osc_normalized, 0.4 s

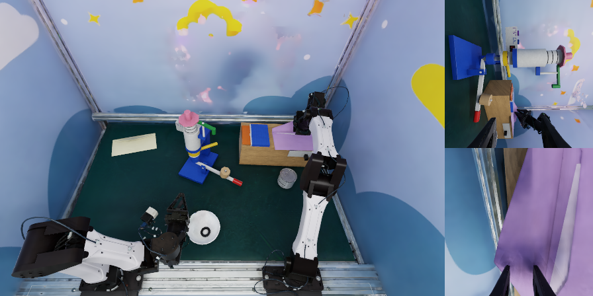R 588 -408 170, 60 2 -80, -80 5 -60, 26. L 205 73 192, 100 -7 -1, 1 -2 100, 48. Camera -131 -47 880, 63 -2 -77, -1 -100 2

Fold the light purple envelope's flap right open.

[0.041, 0.006, -0.080, -0.008, -0.072, -0.009, 0.56, 0.000, 0.000, 0.000, 0.000, 0.000, 0.000, -0.03]
